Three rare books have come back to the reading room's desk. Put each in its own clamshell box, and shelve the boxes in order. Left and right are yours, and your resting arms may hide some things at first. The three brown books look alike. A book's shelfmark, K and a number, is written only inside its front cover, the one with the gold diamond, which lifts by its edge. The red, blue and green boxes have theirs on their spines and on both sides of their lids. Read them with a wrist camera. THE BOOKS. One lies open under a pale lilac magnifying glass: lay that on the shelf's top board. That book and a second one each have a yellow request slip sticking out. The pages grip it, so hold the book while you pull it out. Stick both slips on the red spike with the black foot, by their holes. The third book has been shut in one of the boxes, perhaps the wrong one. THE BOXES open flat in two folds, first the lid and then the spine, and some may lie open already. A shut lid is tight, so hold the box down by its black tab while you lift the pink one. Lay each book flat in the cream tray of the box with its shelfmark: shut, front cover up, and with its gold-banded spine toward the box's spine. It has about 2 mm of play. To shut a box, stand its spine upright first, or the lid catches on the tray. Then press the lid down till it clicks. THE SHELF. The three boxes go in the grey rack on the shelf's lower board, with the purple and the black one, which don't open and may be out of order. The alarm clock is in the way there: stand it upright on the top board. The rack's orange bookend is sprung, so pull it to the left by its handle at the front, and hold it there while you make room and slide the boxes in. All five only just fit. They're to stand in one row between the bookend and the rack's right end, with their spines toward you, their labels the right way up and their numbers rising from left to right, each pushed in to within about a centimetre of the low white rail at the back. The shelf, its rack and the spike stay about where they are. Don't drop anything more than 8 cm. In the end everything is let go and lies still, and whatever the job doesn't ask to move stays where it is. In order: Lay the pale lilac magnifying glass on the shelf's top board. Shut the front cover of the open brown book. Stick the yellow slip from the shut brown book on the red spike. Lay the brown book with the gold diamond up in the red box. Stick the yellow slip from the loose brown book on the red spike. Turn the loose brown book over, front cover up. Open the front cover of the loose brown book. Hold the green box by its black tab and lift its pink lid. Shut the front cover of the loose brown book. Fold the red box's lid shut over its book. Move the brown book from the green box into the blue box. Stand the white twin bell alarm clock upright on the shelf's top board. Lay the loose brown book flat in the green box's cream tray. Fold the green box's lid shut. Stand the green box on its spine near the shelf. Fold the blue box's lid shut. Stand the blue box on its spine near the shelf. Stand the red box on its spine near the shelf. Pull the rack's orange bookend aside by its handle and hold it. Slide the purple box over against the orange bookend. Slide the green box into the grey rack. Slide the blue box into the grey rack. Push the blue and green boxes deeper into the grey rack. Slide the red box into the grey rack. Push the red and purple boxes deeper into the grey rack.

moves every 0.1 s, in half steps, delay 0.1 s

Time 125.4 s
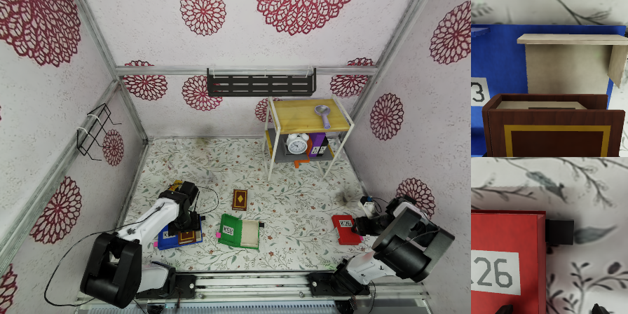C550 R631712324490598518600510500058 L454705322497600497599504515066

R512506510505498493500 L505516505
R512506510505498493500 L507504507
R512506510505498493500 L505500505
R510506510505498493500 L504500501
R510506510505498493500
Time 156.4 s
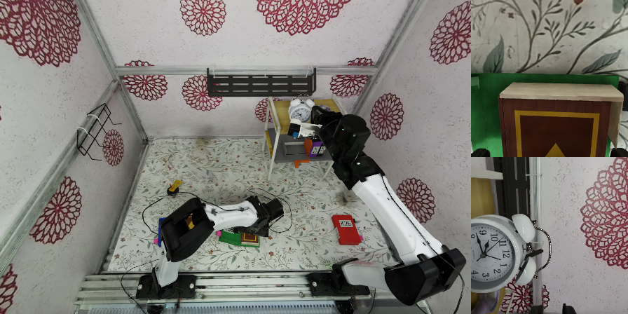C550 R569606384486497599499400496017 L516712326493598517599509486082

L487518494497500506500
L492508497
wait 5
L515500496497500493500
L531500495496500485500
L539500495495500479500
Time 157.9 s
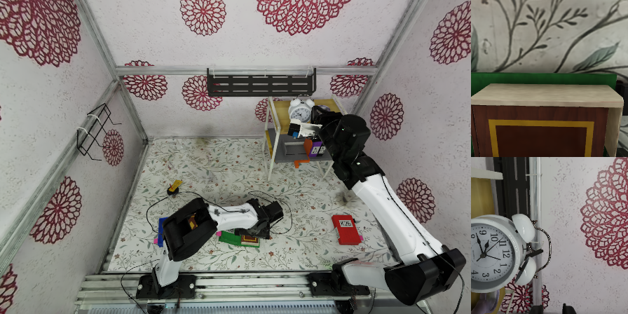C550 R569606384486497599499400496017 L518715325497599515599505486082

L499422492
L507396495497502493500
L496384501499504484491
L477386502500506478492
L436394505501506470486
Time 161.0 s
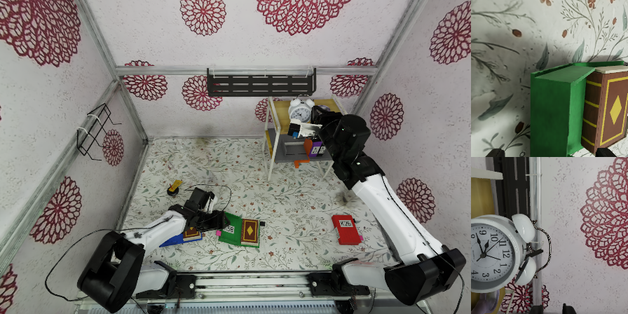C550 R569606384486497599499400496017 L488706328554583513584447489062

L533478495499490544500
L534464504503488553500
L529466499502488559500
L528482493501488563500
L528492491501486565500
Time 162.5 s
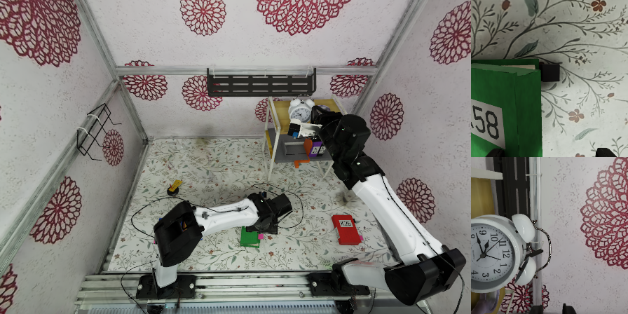C550 R569606384486497599499400496017 L529701323512598515598491484062

L516556503503496505500
L502556500503496509500
L492546497502496511500
L489540496500496510500
L489532496500496510500
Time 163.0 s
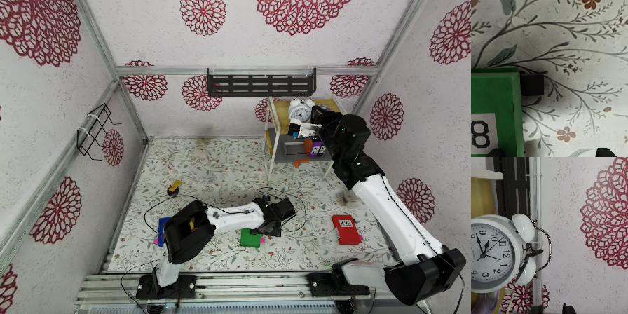C550 R569606384486497599499400496017 L532706324513598516598490484062

L489528496500496510500
L487528496500496510500
L487528496500496510500
L487526496500496510500
L489516496501498508500
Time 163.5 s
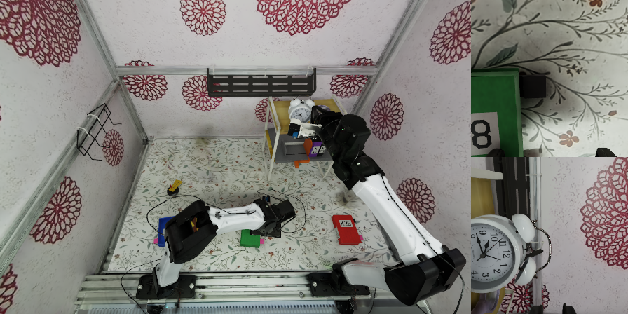C550 R569606384486497599499400496017 L532708323512598517598491485062

L489516496499498506500
L489516496497498506500
L489514496497498506500
L490514496497500506500
L490520496
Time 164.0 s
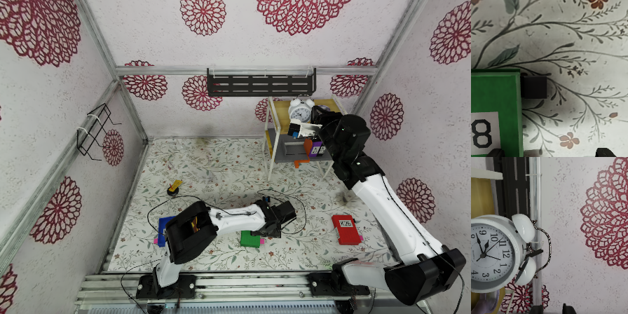C550 R569606384486497599499400496017 L532708324511598519599492486061

L492524497
L490528496
L489530494495500505500
L491530494495500505500
L491530492493500505500
L491530492493500505500
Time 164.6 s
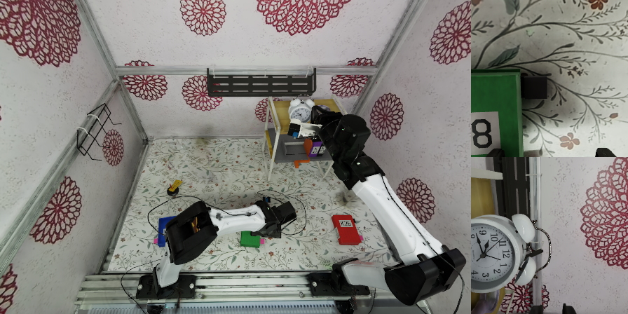C550 R569606384486497599499400496017 L532708323511597520599492485061

L491530492493500505500
L491530492493500505500
L491530492493500505500
L491530492493500505500
L491530492493500505500
R504536487486520512505 L485506491495500507500
R511570473472540524505 L481482493494500509500
R497616449456558535510 L480456497497500506500
R494650430445570539508 L480432501500498502500
R490668417438576540512 L450432508505496497500
R494672414434580540508 L420432515508494489500
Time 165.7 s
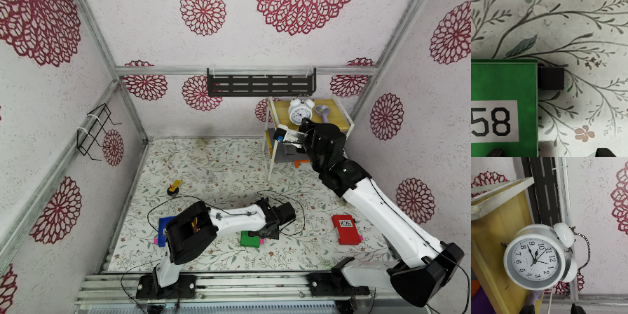C550 R560618377502514599518402513031 L529707322505598517599497486061

R492668415434582540512 L376442513508492491493
R491658407435580538508 L360454513509492493493
R488654401437580538512 L360466511509494495492
R487650398435580538509 L361474509509496497500
R481648397435580538513 L363474509509498497495
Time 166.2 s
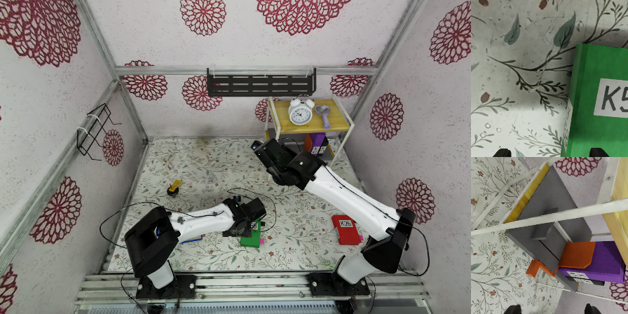C550 R546645364526556579553423536050 L500704322500599517600500496052

R473646396433576537508 L363476509509500497500
R465644395432574539512 L363478507509504497495
R455640397432572541508 L363482505507506497500
R448638400430570543512 L364484503506508499494
R440634401430566543508 L366486500504510499500
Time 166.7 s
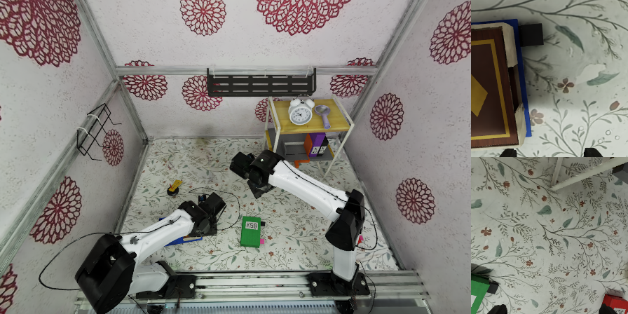C550 R533671351529587540586458530070 L469703323497598519600502506044

R439632403430564543512 L368488502506512499495
R439636404428564541509 L367488504508514499500
R450632410432558533511 L377488506508514499495
R455622419436552530506 L389488510510514500500
R481596434450540518506 L419488509510512500500
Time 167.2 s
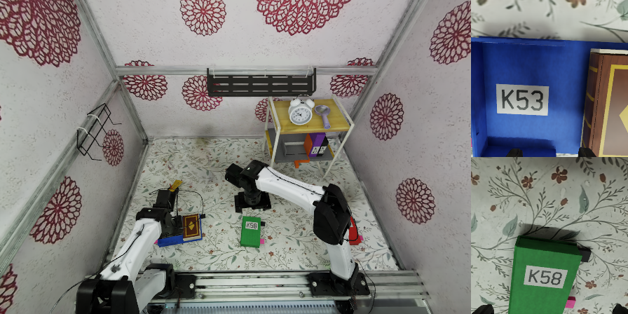C550 R519697335506600493600494503089 L435704321493598518598504520036

R499572447460530507500 L439488510510508500500
R510544463474518500500 L473488516510512500500
R517528472481512495500 L491484519512512500500
R522520477485506491500 L502480523514512498500
R528518476486504489500 L504480523514510498500
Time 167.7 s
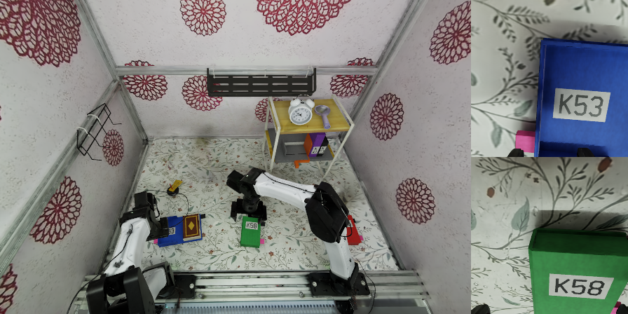C550 R515704332496598482600502492092 L427705320492598516598505520036

R532518477486504487500 L504480523514508498500
R534518477486502485500 L504480523514508498500
R532514479488502486500 L503480521514506500500
R525510484490502490500 L501482516510504500500
R516506489493500493500 L500486512508502501500
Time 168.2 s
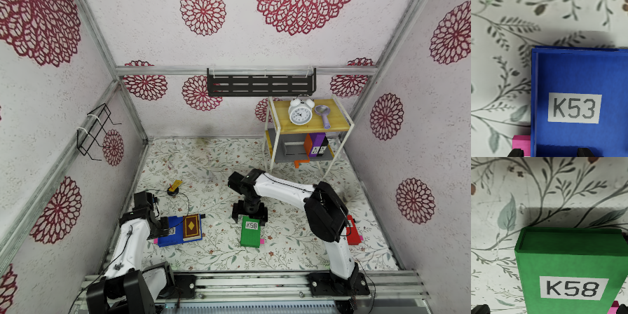C550 R518706330499597477600499491092 L428704322494598520599503517036

R509502493 L499492508
L497494506
L497496504
L497498504
L500498502
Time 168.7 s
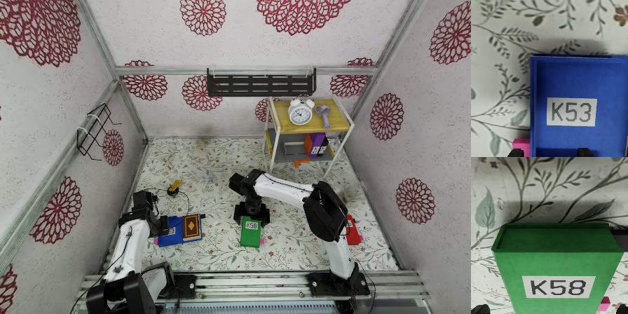C550 R519707329501597475599496490092 L428703323494597522599503516036

L500500500
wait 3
R497518508504500503500 L482514511502504500500
R494536513505500505500 L466528523506510503500
R496548511 L468544521504508503495
R498554512501500504500 L482554513502508500495
